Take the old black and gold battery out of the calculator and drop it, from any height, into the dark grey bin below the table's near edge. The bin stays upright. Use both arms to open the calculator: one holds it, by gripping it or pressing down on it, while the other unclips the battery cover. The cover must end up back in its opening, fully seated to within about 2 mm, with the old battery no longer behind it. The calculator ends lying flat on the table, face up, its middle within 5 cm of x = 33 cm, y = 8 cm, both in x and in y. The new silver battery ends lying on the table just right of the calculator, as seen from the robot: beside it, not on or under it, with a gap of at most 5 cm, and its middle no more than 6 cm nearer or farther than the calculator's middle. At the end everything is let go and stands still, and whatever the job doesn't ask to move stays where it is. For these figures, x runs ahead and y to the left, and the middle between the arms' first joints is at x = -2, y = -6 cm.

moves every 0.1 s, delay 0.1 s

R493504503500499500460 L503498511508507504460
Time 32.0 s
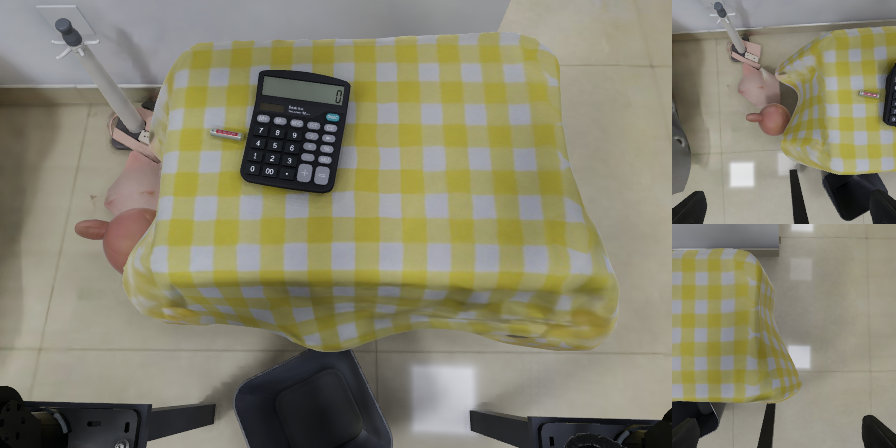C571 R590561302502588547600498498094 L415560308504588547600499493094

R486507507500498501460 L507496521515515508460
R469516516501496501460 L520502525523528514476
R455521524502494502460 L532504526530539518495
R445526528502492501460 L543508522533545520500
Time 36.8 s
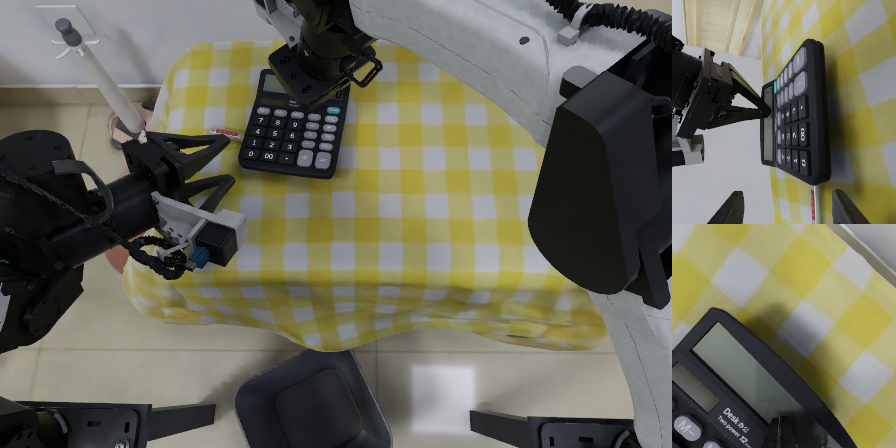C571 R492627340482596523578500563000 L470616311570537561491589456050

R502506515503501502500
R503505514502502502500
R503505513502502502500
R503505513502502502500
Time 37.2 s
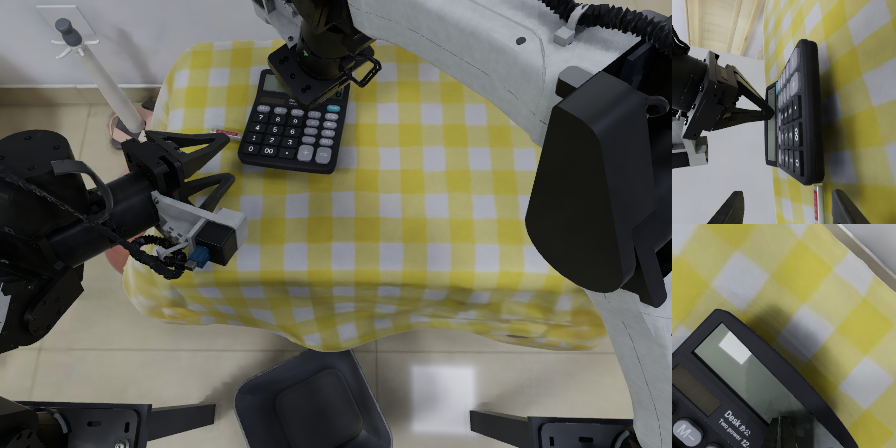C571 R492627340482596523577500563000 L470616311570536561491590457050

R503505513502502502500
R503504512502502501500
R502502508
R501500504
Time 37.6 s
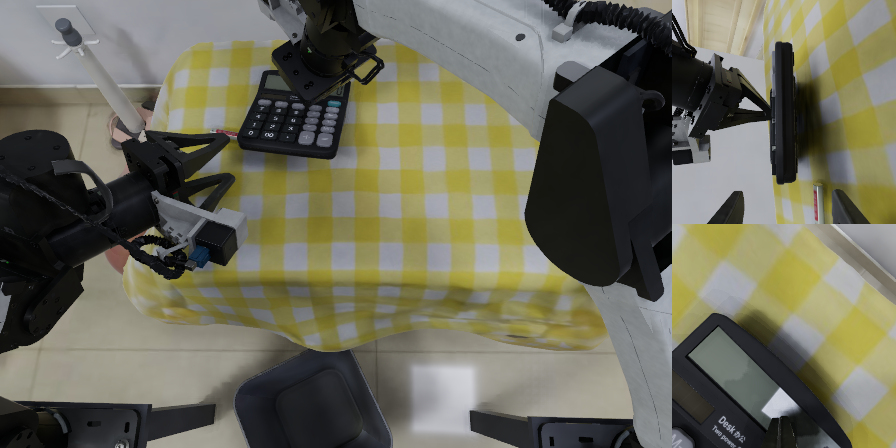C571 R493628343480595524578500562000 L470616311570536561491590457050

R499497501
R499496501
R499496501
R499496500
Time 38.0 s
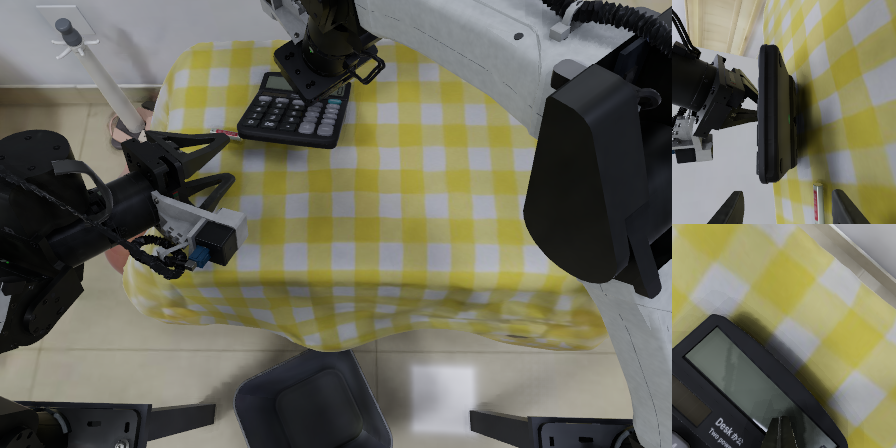C571 R493629343480595525579500562000 L470616311570536561491590457050

R500497499
R500499498
R500499498
R500499498
R500499498
R500499499
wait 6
L500500503500498501500
L501500505500496502500
L505498507500493502500
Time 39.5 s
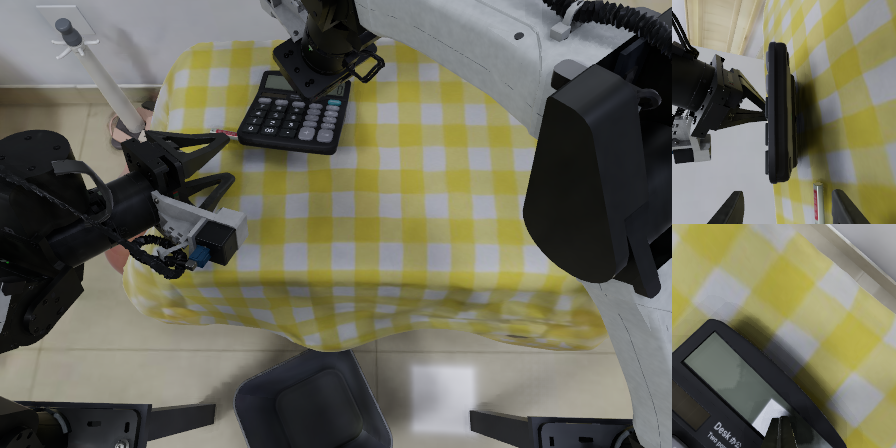C571 R493629344480595525579500562000 L470616311570537562491590457050

L508497510501491502500
L514497513500493501500
L517498516500495500500
L518500521501496499500
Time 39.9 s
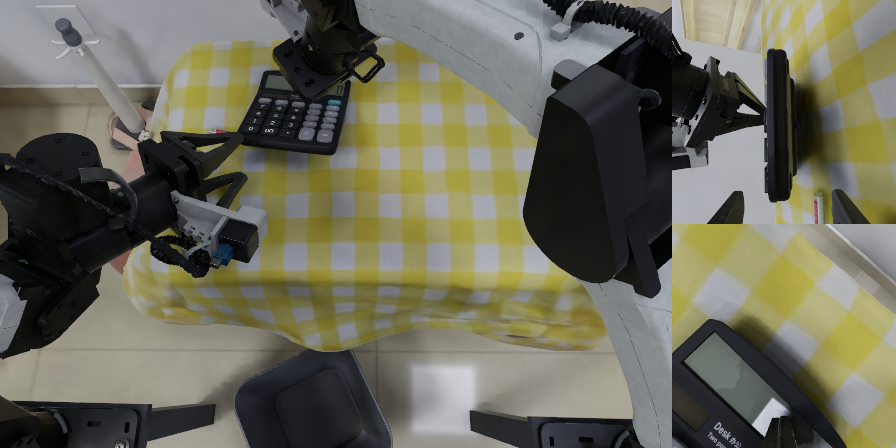C571 R493629344480595525579500562000 L474617312566539564491589456050

L519502523502497499500
L518501525503497498500
L518498525504498498500
L516495522504498497500
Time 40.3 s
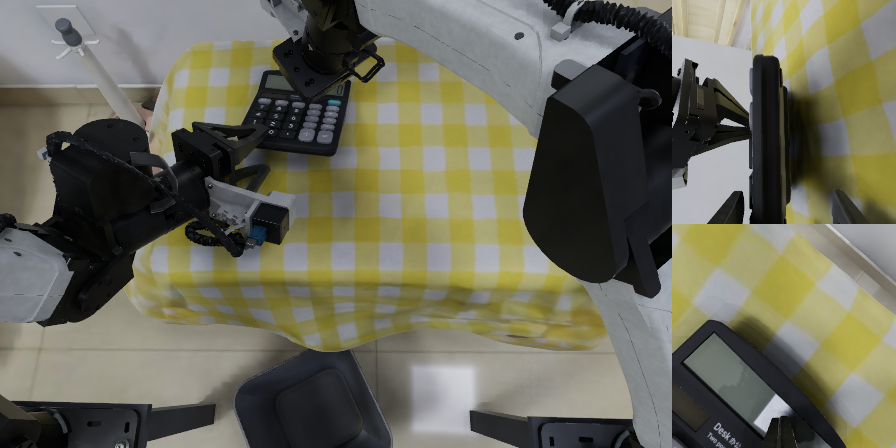C571 R493628344480595525579500562000 L480621317564542564490588453050

L514495519504499497500
L512496515504499498500
L510497513504499498500
L508495510504499498500
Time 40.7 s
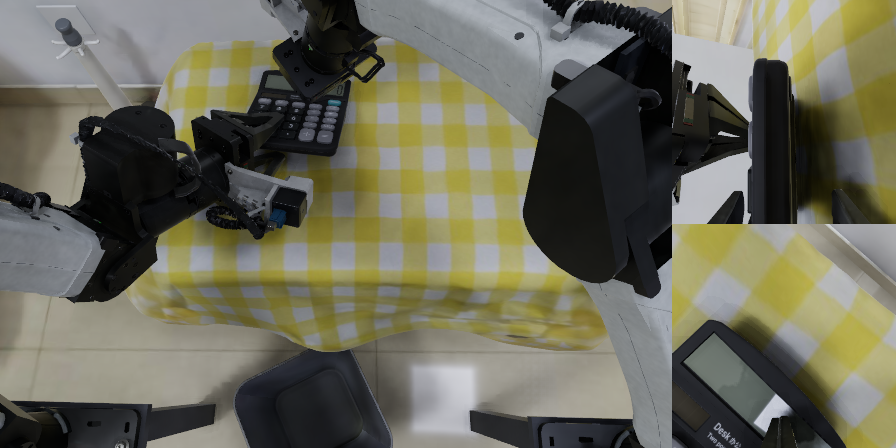C571 R493628344480595525579500562000 L484623322564541565491588454050

L507493509503500498500
L505491507503500498500
L505491506503500498500
L503494504
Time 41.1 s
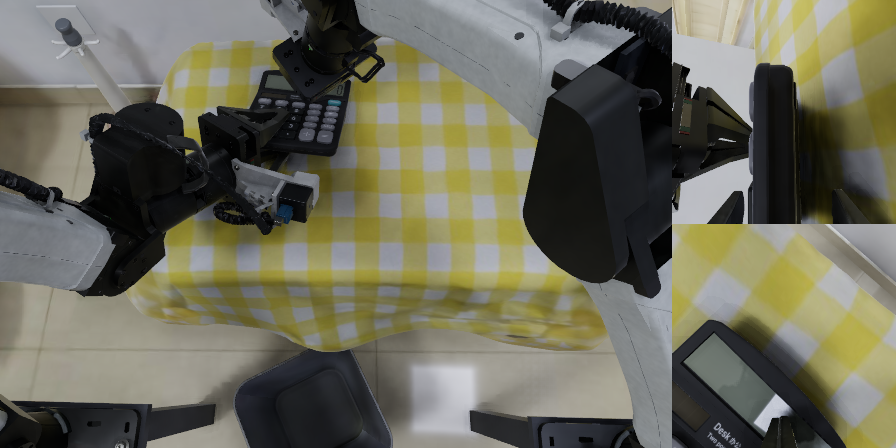C571 R493628344480595525579500562000 L485623323564540566491589454050

L503494504
L503495504502500498460
L503494504502500498460
L503495504502500499470
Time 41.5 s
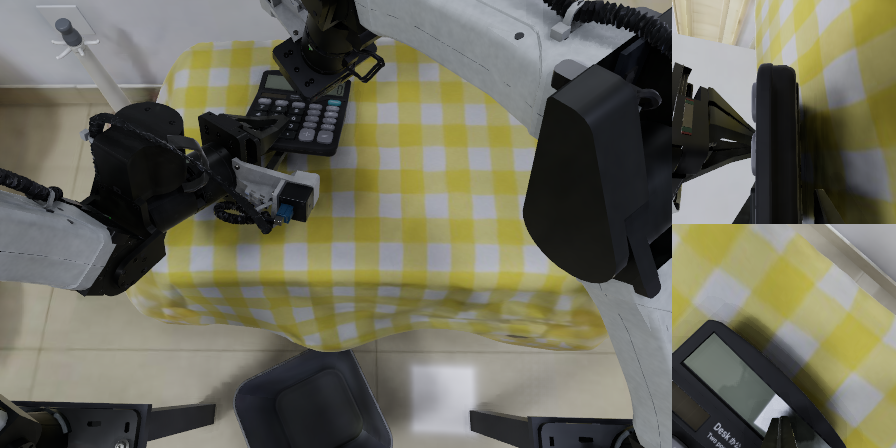C571 R493628344480595525579500562000 L485623323564540566492589455025

L502496502501500499480
R501495497 L502496502501500499481
R502491496498500499500 L502496502501500499481
R501478498499500500500 L502496502
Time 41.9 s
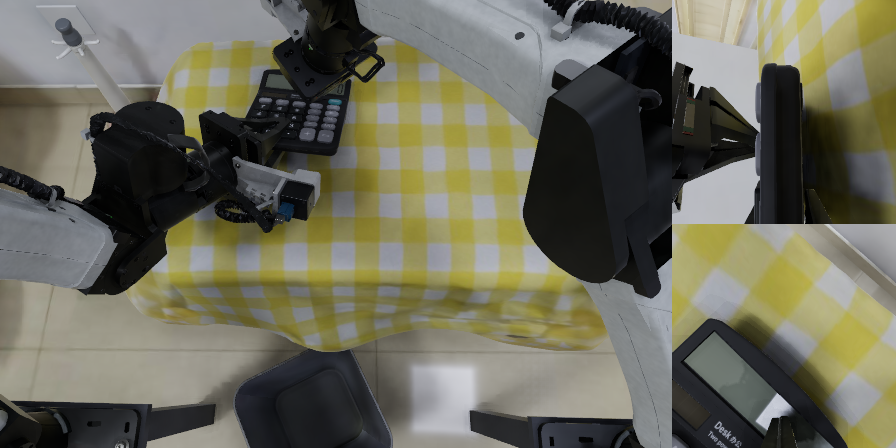C571 R493628344481595525579500562000 L485623324564539566492589455020

R500465500500500502500 L501496501
R502461501502504506527 L500495500
R506462498501508509527 L500493500
R513459495502516518518 L500487500
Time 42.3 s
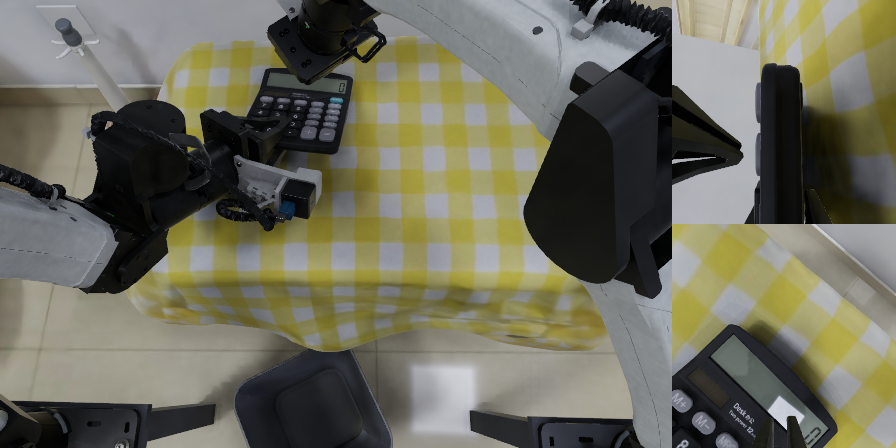C571 R492621344480594527579500561017 L486622324564539566492589455020

R519450496504522527500 L500481500
R529443492503527534500 L500477500
R531438492504529539500 L500474501
R537440482501528540500 L500482500
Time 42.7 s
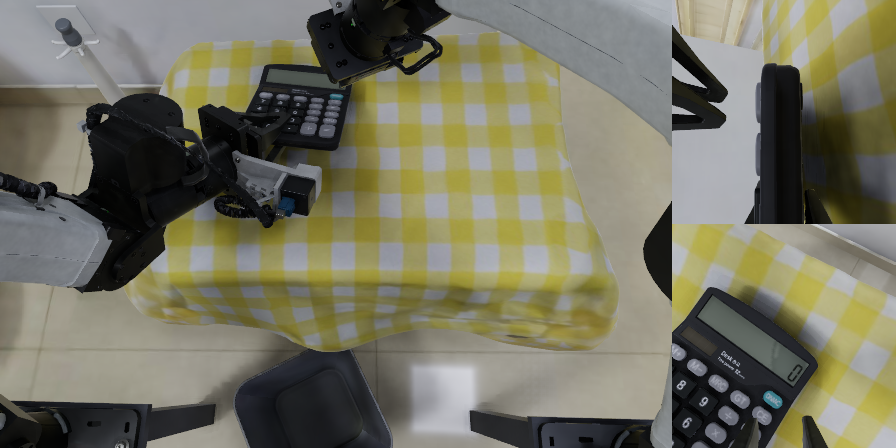C571 R504612337473592529590513542026 L486619324564539566492589455020

R541444472498527541500 L499489499
R544447465497525541500 L498494498
R546449461496523540500 L499493499
R547449467501519536500 L499491499
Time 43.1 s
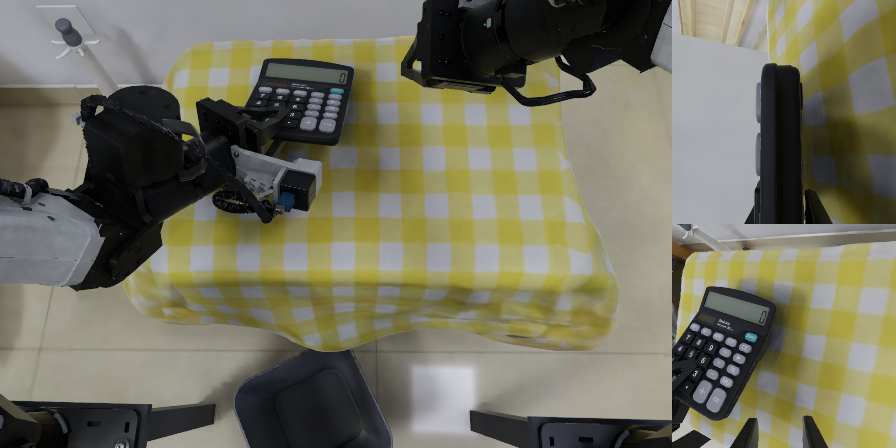C571 R523599326456582537590543511026 L486618324564539566492589455020

R547450473506517532500 L499490500
R536460482508512525500 L499491500
R526470488508509519500 L500494500
R508481495506503513500
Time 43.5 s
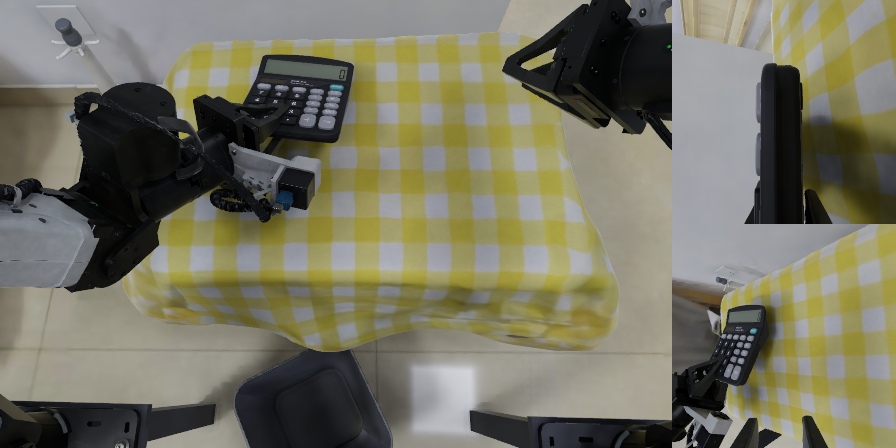C571 R541587316448568551576564492026 L486616324564538566493589456020

R498489499505499509500
R494491501505497507500
R494492501505497506500
R495492501505498505500
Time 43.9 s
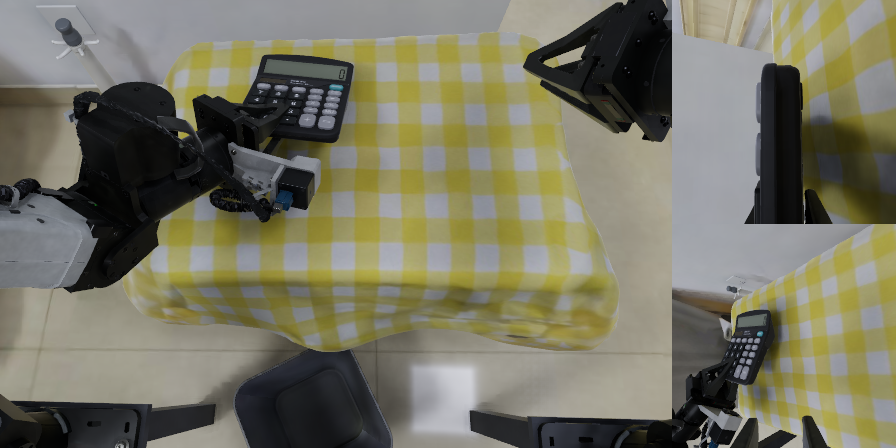C571 R543585315446565553573568490026 L486616324564539566493589455020

R495492502505498505500
R496492502505498504500
R497491502505499503500
R499493502504499502500
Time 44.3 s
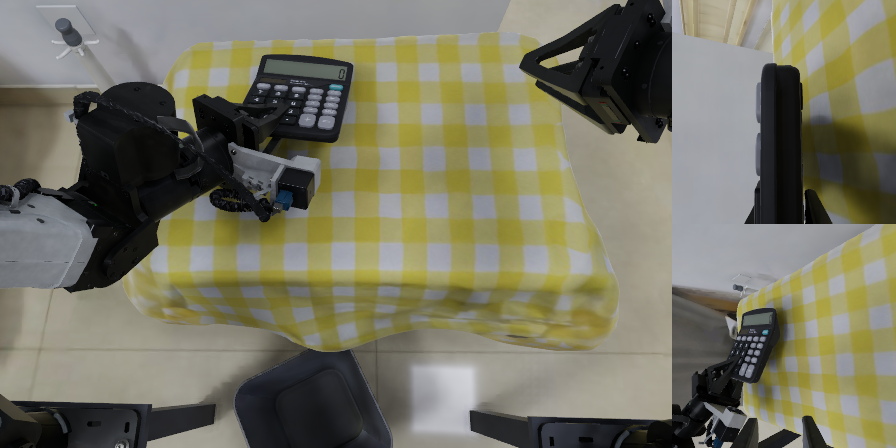C571 R542584315443563553571570493026 L486616324564539566493589455020

R499496501
hold
hold
hold
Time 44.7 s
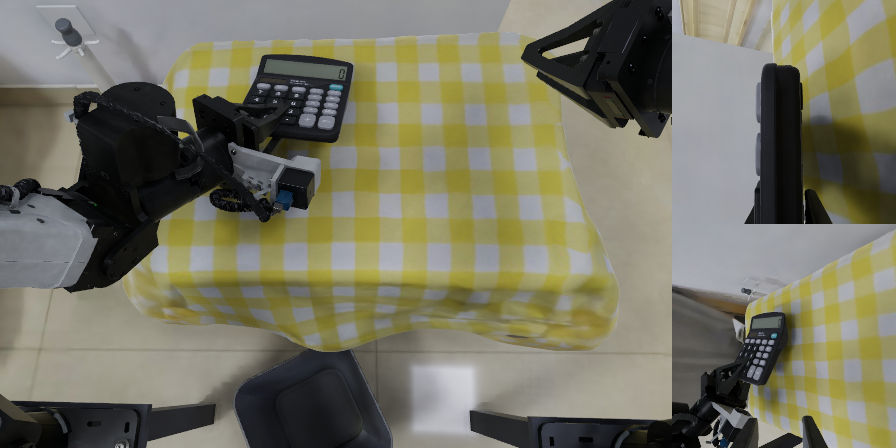C571 R542583316442560555570572495026 L486616324564539566493589455020

R500502499
R500502500
R501502500
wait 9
L499502496488495493490
L498503492475490486490
L501490492462484474490
L505478493455480465490
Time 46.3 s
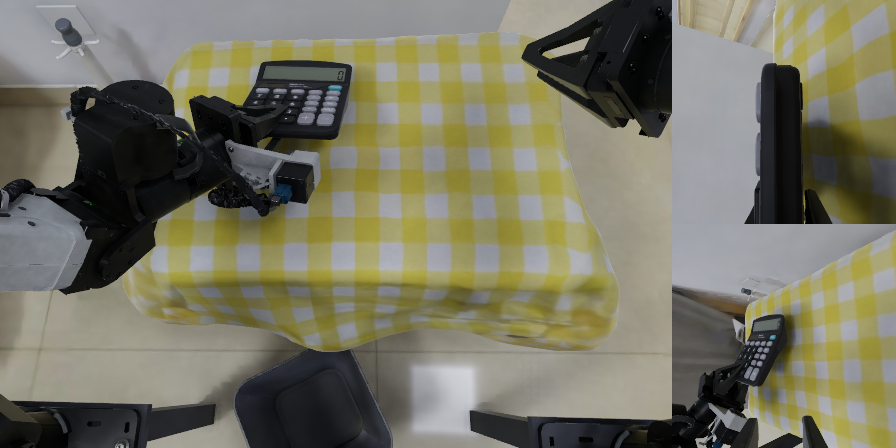C571 R542583316442560555570572495026 L486614323564541565502584446020

L510465497454479458490
L513461498455480454490
L514469497454482453490
L514475496453484454490
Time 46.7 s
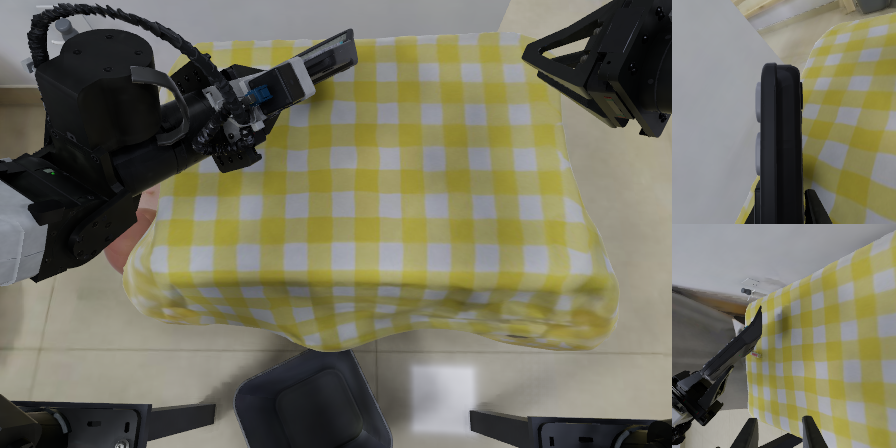C571 R542583316442560555570572496026 L488599325566536565545551426020

L513485495451486455490
L513490495450487457490
L512496494449487457490
L512501495449487458490
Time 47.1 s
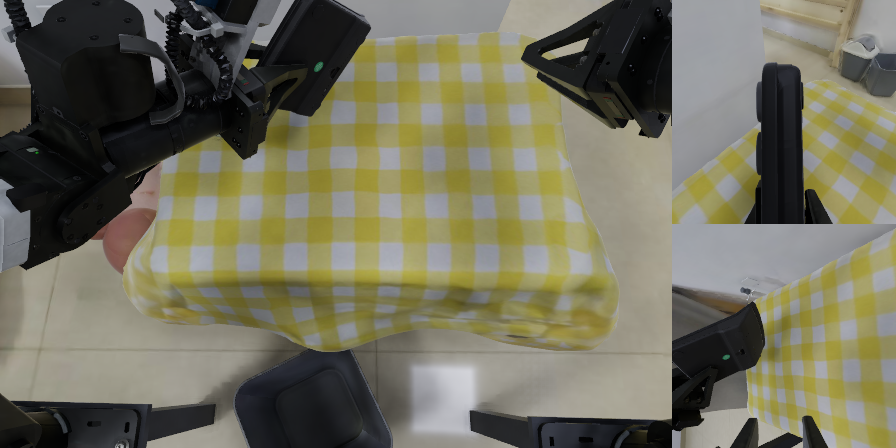C571 R542583316442560555570572495026 L491593325571534562567493426020

L512505496450488458490
L513507499451489458490
L515510501454490458490
L516513503457491458490
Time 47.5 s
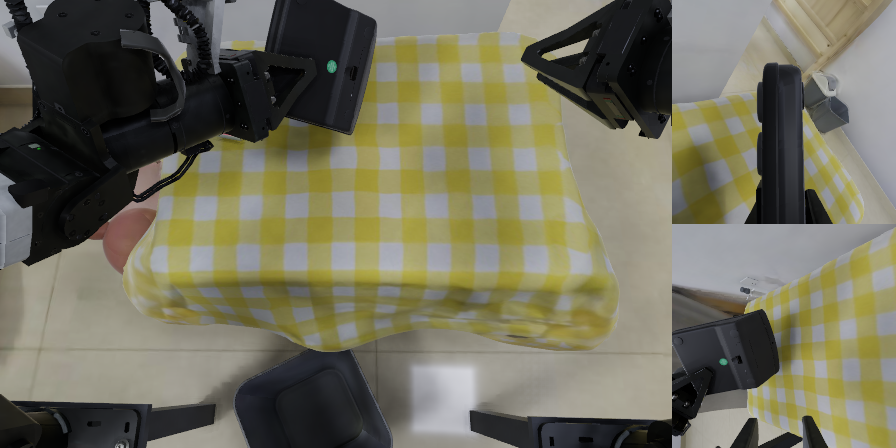C571 R542583316442560555570571495026 L494593323575532558562437453020

R496501503502500500500 L514521501463494464490
R492502505505500501500 L512530497467496469490
R483508509508501502500 L508542493477500481490
R476512514511503503500 L506548492485502491490
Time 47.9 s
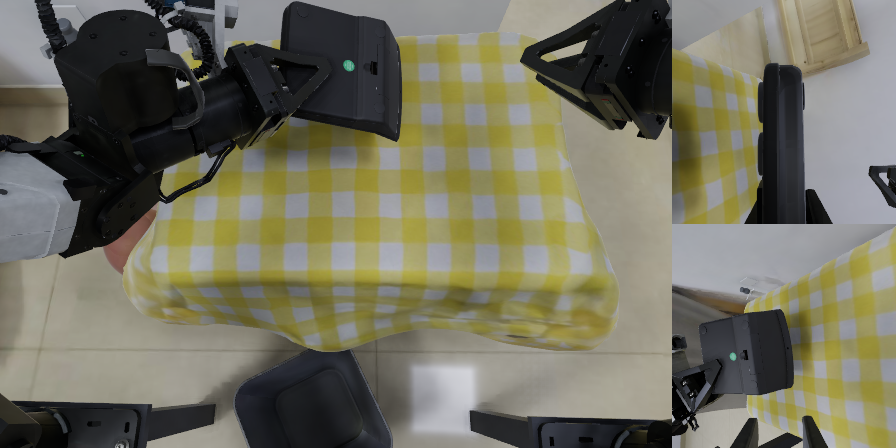C571 R542584316442560555570571495026 L497598325579526555540409486020

R467517514511503503500 L503546492491503497490
R465519516511504504500 L502543491494503499490
R464522514509504504500 L501537491495503500490
R465524512508504504500 L500535491496503500490
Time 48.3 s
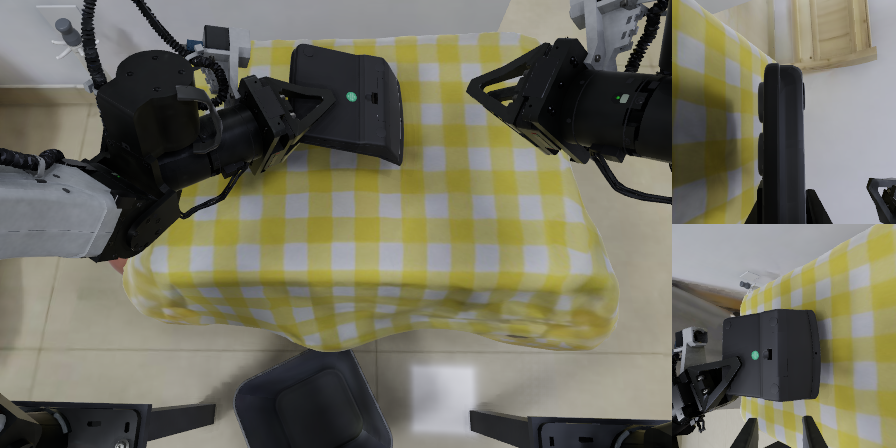C571 R532595316440559555570572498026 L498610324580529552536407496020

R466526509506504504500 L499531491496503501490
R469528507504504503500 L498531490496503502490
R476526506502504502500 L495537486492502505490
R482523506500505500500 L492545483489502508490
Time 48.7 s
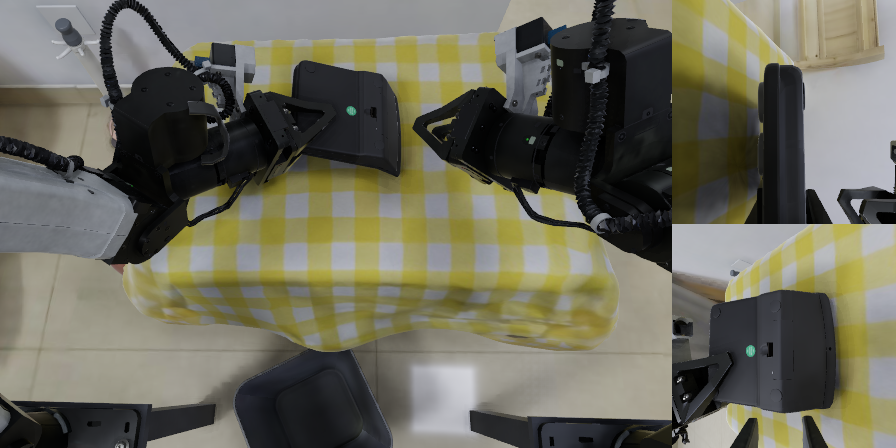C571 R522610315441561552571571497026 L498616324580531552537407499020

R487511509502505501500 L488553479486502511490
R490502510504504502500 L484561476483501514490
R493495509505503503500 L480572471479501517490
R494492508505503503500 L476582465476501521490
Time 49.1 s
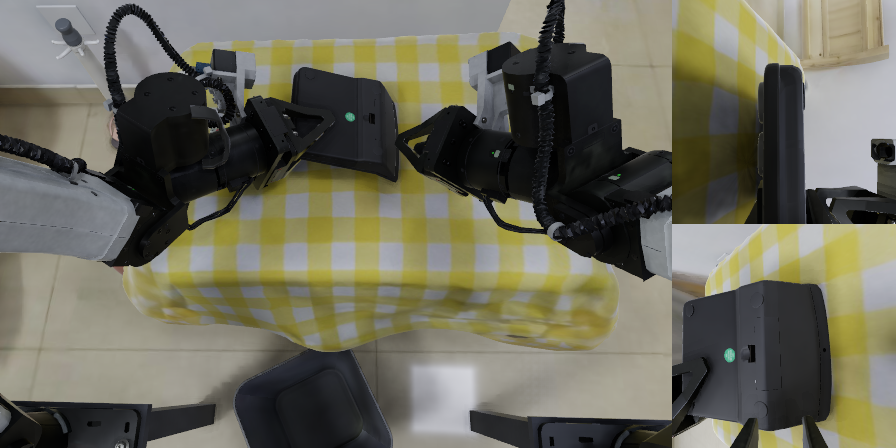C571 R519617315443564551572569493026 L497618323579532551538407500020

R494492506505502503500 L471592459472501524490
R495493506504502502500 L466600454469501527490
R495493505504502502500 L463607449467501529490
R495494505504502502500 L459614444464501531490
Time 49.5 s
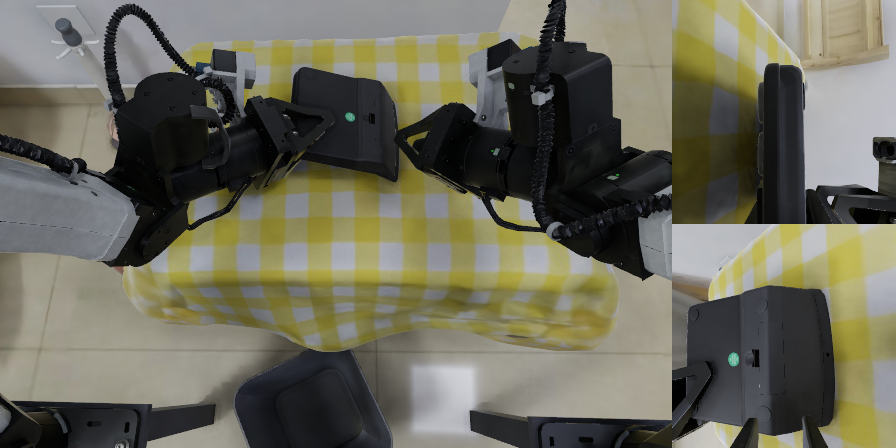C571 R519616316443563552571570494026 L497618323579532551538407500020

R495494504503502502500 L457617442463500533490
R497496503 L455620440462500534490
R499498501 L455619441462500533490
L456619441462500533490
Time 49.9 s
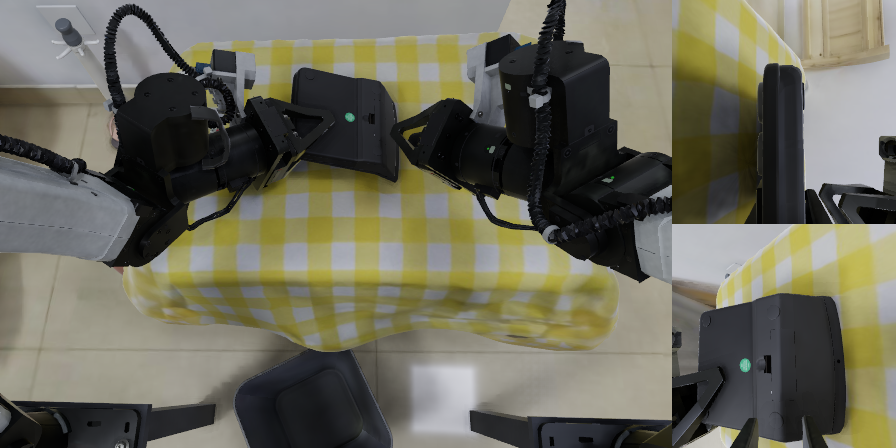C571 R518615317442561555570571495026 L497618323579533551538408500020

L456618441462500533490
L456618441462501533490
L456618441462501533490
L456618441462501533490
L456619440462501533490
L456619441462500533490
L456619440462500533490
L456619441462500533490
L456618441462500533490
L456618441462501533490
L456618441462501533490
R499502501 L456619441462501533490
R498503503 L456619440462500533490
R495506507500498501500 L456619440462500533490
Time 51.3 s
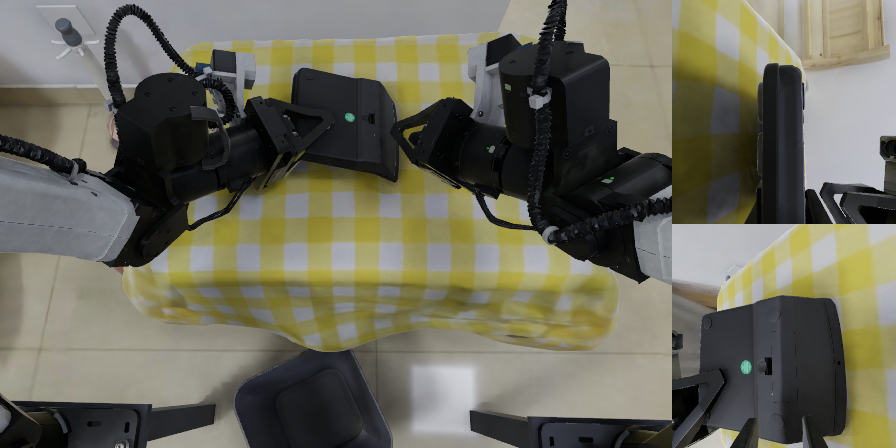C571 R518615317443561555570571494026 L497618323579533551538408500020

R493507512 L456619441462500533490
R491504516501497502500 L456617442463501533490
R490497520503497504500 L456618441462501533490
R487491523505497505500 L456618441462500533490
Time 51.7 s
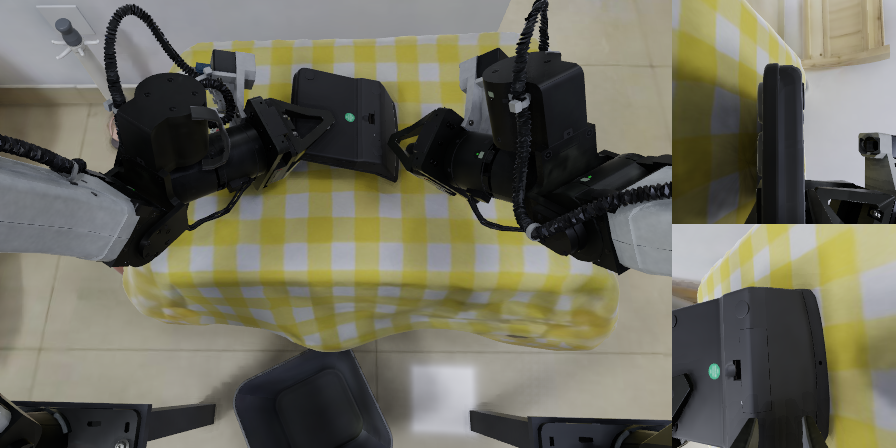C571 R518622317444565552572569491026 L497618323579533551538408500020

R485489524505496506500 L456619441462500533490
R487489522505496505500 L456619441462501533490
R488490519504496505500 L456618441462501533490
R489489513504495505500 L456618441462501533490
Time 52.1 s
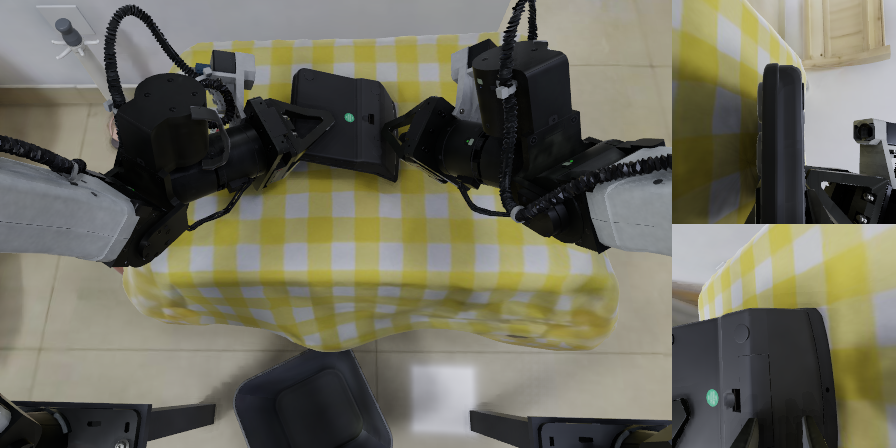C571 R516623322444563553571570491026 L497618323579533551538408500020

R490489510504495504500 L456618441462501533490
R490488508504495504500 L456618440462501533490
R490488508503496504500 L456618440462501533490
R490489508503496504500 L456618441462501533490
R490489508503496504500 L456618441462501533490
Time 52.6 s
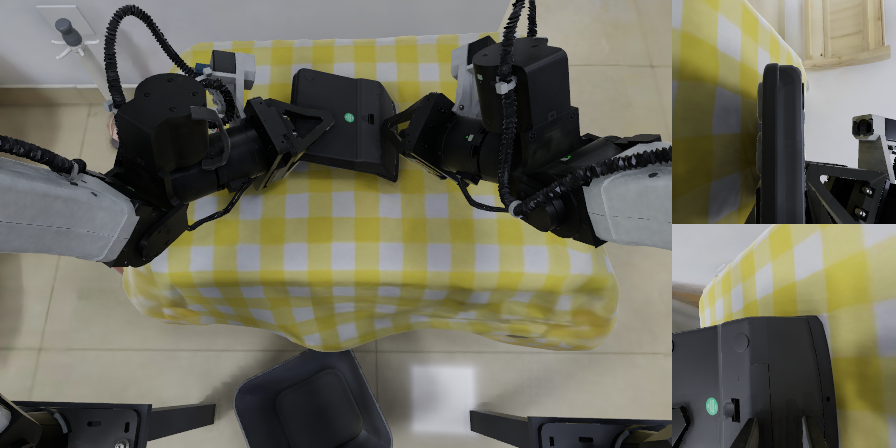C571 R516623323443563553570571491026 L497618323579533552538408500020

R490489507503496504500 L456618440462501533490
R491489506504496503500 L456618441462501533490
R491489506504496503500 L456618441462501533490
R490488506503495503500 L456618441462501533490
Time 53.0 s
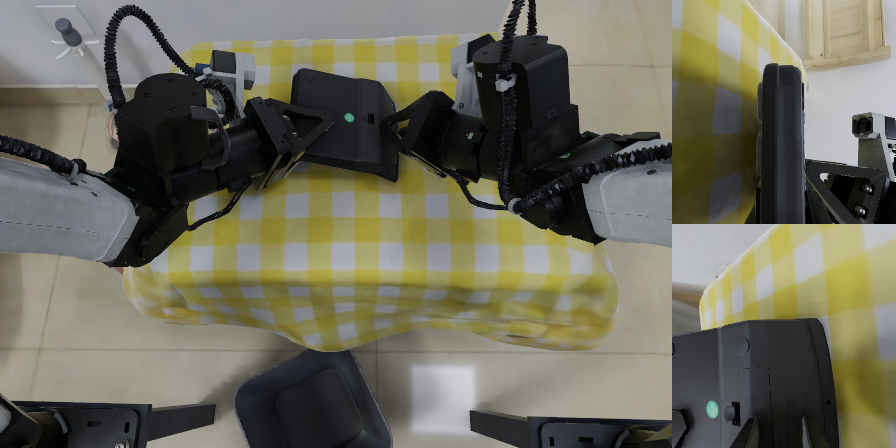C571 R516623324443563553570571492026 L497618323579533552538408500020

R490489505503495503500 L456618440462501533490
R490489505503495503500 L456618441462501533490
R492492502502496503500 L456618441462501533490
R497497500 L456618440462501533490
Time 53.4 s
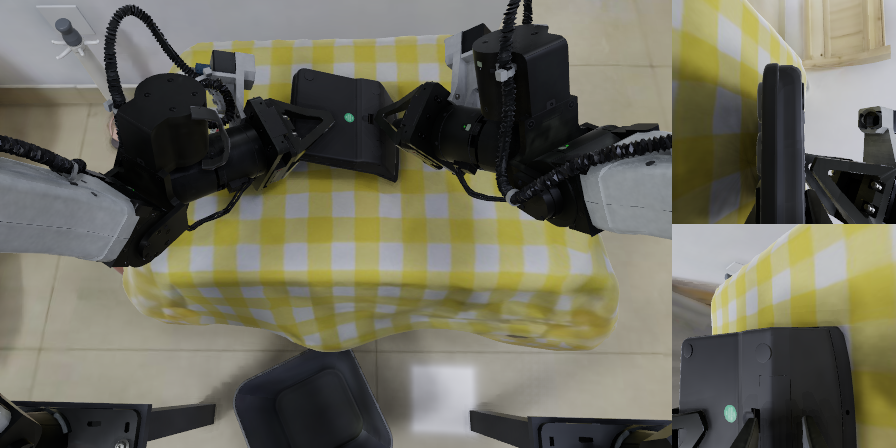C571 R514620325439560552568573496026 L497618323579533552538408500020

L456618440462501533490
L456618440462501533490
L456618441462501533490
L456618440462501533490
L456618441462501533490
L456618441462501533490
L456618440462501533490
R501501501 L456618440462501533490
R500502502 L456618441462501533490
R499504502499500498500 L456618440462501533490
R498506501 L456618441462501533490
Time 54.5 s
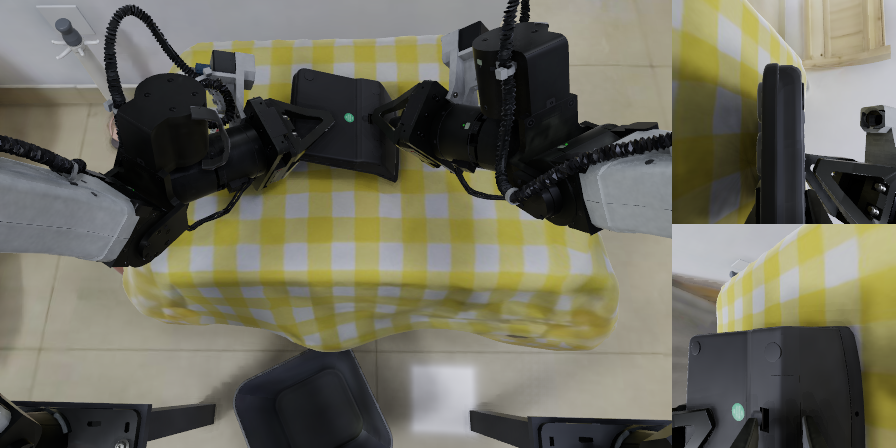C571 R513620325438559551568573497026 L497618323579533551538408500020

R498508499498500498500 L456618441462501533490
R499511496496500498500 L456618441462501533490
R500511495496500497500 L456618440462501533490
R500512494495500497500 L456618440462501533490
R500512494495500497500 L456618441462501533490
R500512494495500497500 L456618441462501533490
R500512493495500497474 L456618440462501533490
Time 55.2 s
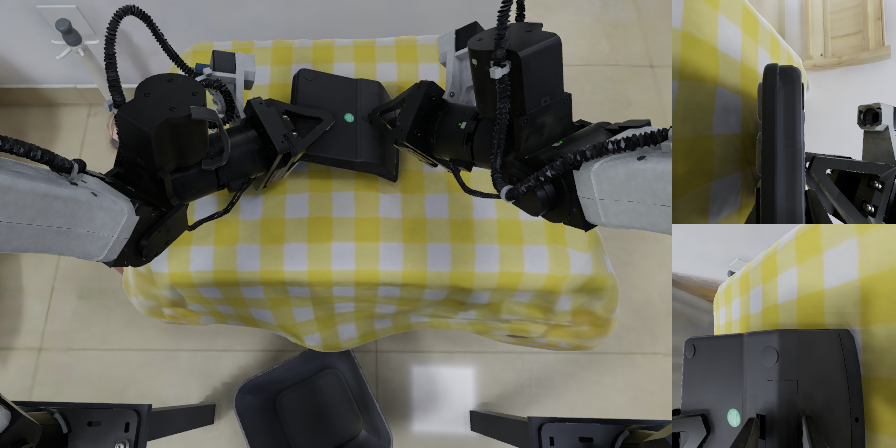C571 R513621326438560551568573497026 L497618323579533551538408500020

R500512493495500497474 L456618440462501533490
R499511493495499498483 L456618441462501533490
R500511493495499498483 L456618441462501533490
R500511493496499498483 L456618441462501533490
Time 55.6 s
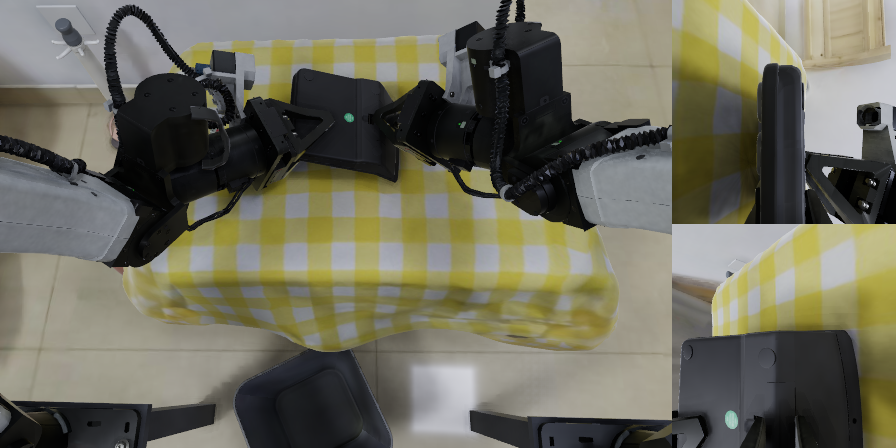C571 R513621326439560552569573497018 L497618323579533552538408500020

R500511493496499498490 L456618441462501533490
R500511493496499498490 L456618440462501533490
R500510493496499498490 L456618441462501533490
R500511493495499498490 L456618441462501533490
R500510493496499498490 L456618440462501533490
R500511493495499498490 L456618440462501533490
R500511493495500498490 L456618441462501533490
R500509494496500498490 L456618440462501533490
R500507495497500498490 L456618440462501533490
R501503497498500498490 L456618441462501533490
R502499499499500497490 L456618441462501533490
R503497499500500495490 L456618440462501533490
R503494500501500494490 L457618440462501533490
R504491500501500493490 L456618441463501533490
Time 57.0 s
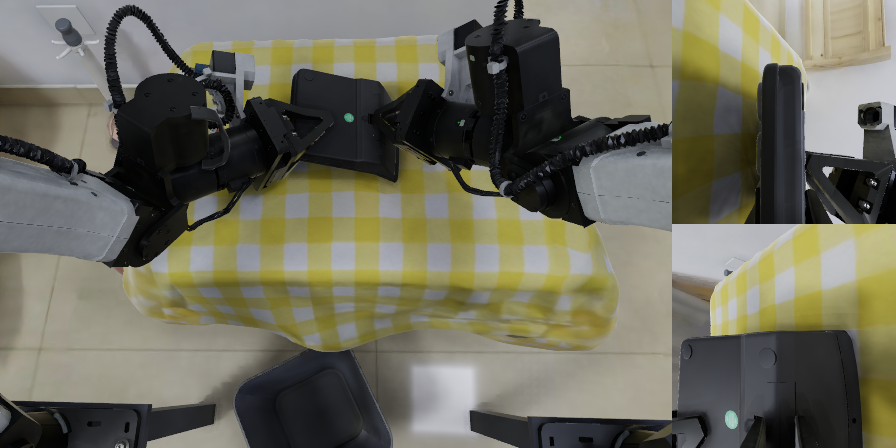C571 R513621326440561551570571497018 L497618323579533552538408500020

R504489500502500492490 L456617441463501533490
R505486501503501493490 L456618440463501533490
R506484502503501494490 L457617440463501533490
R506481502503501496490 L457617441463501533490
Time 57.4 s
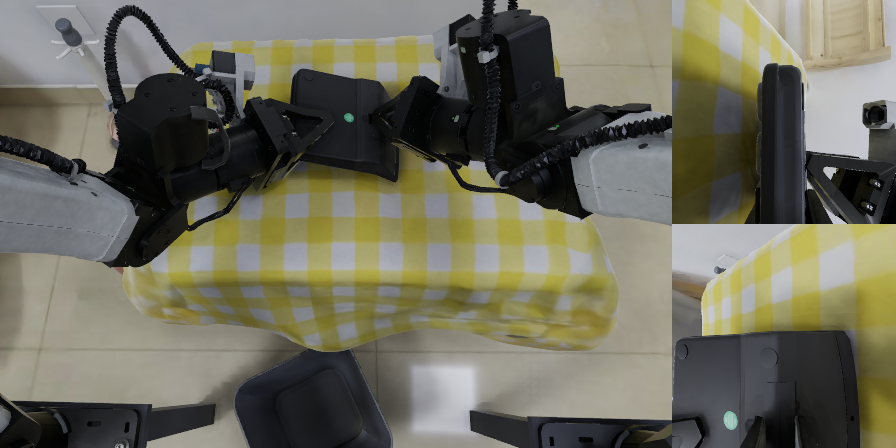C571 R513621326443565550574567497018 L497618323579533552538408501020

R507480502503501497490 L457616441463501533490
R507479502504501498490 L457617441463501533490
R507478502504501499490 L456618441463501533490
R507478502505501499490 L456618441463501533490
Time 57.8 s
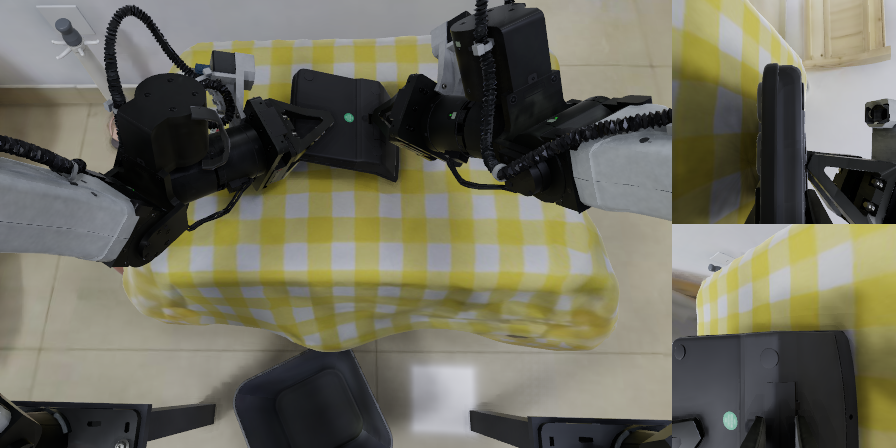C571 R513621326445567549576565497018 L497618323579533552538408500020

R507479503505501500490 L456618441463501533490
R507479503505501500490 L456617441463501533490
R507479503505501500490 L456617441463501533490
R507479503505501500490 L456617441463501533490
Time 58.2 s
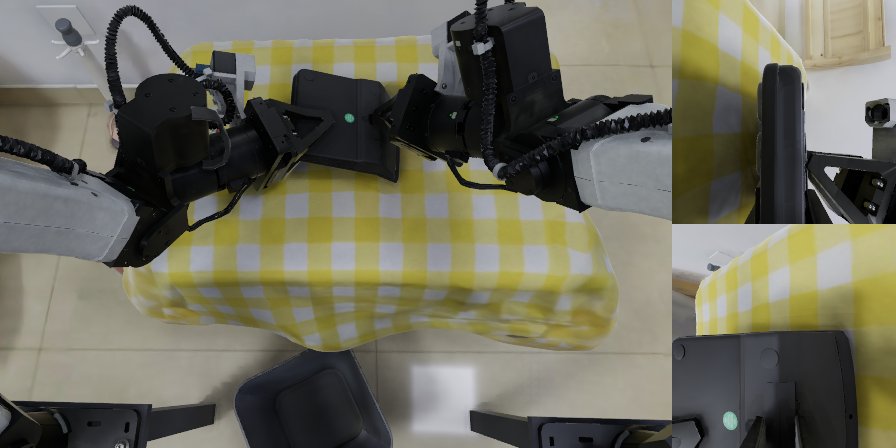C571 R513621326445568549576565496018 L497618323579533551538408500020

R505479503505501500490 L455617442463501533490
R502482504505500501490 L454617443462500533490
R501495503 L454618443462500533490
R502507501 L454618442462500533490
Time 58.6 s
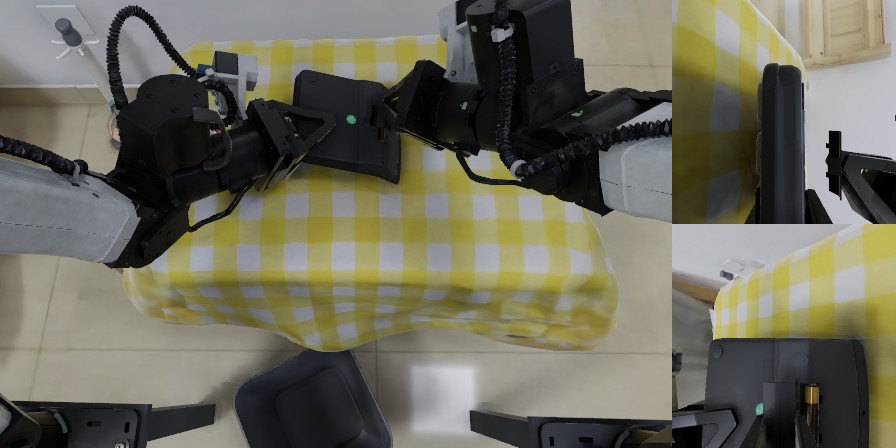C571 R513613326444564552576565501018 L498618323580533551538408500020

R502509501497502500490 L454618442462500533490
R502509501497502500490 L454618442462500533490
R502508501498502500490 L454618442462500533490
R502508501 L454618442462500533490
R502507501 L454618442462500533490
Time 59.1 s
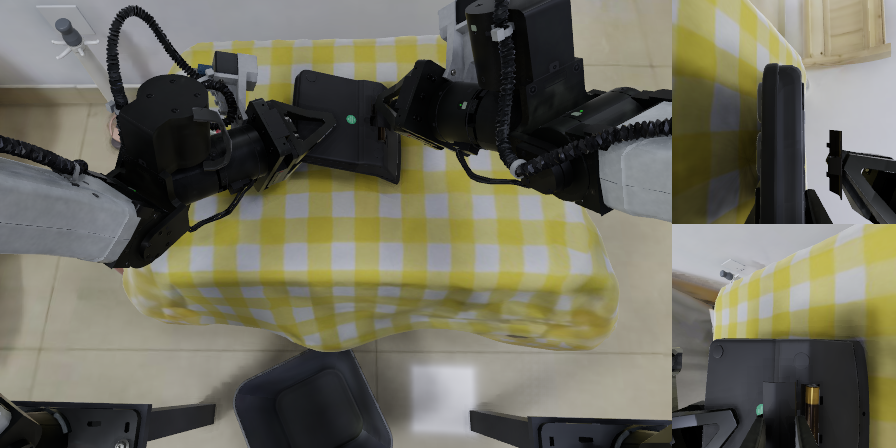C571 R513614326444565552576565501018 L498618323580533551538408500020

R502505501 L454618443462500533490
R501502501 L454618443462500533490
L454618442462500533490
L454618442462500533490
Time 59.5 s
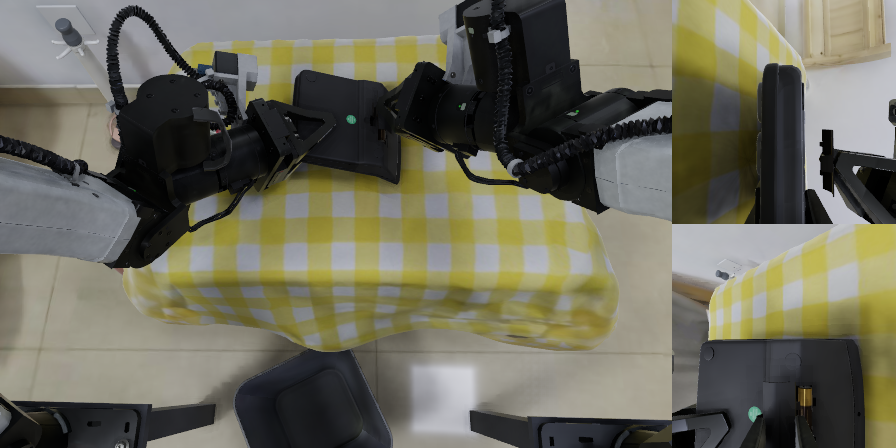C571 R514615326445565552576565499018 L498618323580533551538408500020

L454618443462500533490
R504500498500500502490 L454618443462500533490
R509500497499500504490 L454618442462500533490
R522501493499500504490 L454618442462500533490
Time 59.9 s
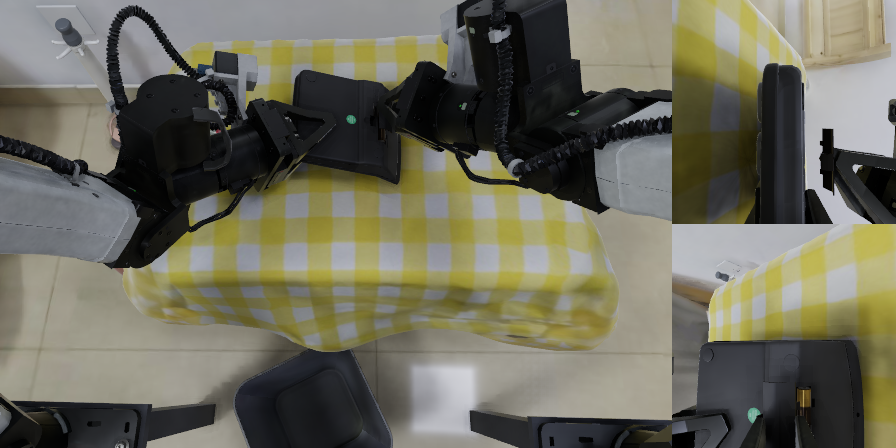C571 R515615326446566552576565498018 L498618323580533551538408500020

R532499490 L454618443462500533490
R540496483502495497490 L454618442462500533490
R543492480504491492490 L454618442462500533490
R543489481505490490490 L454618442462500533490
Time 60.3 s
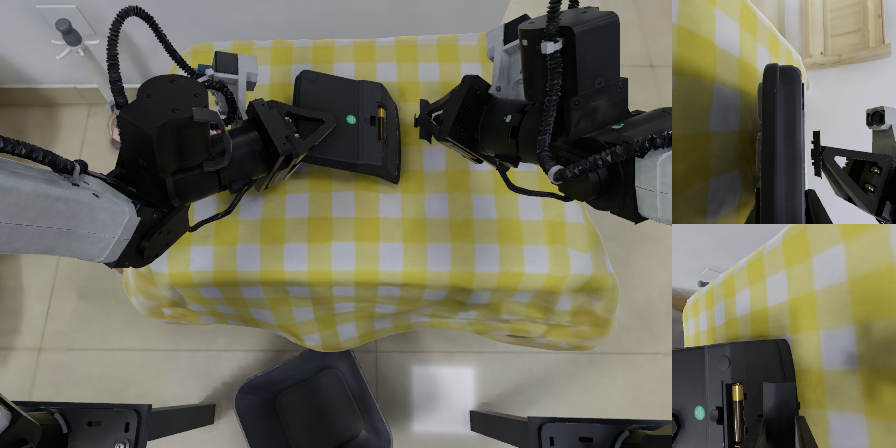C571 R528619325450568554577563492018 L498618323580533551538408500020

R544493480503491490490 L454618443462500533490
R538503479499494492490 L454618442462500533490
R531510478497495495490 L454618442462500533490
R516518481498494498490 L454618442462500533490
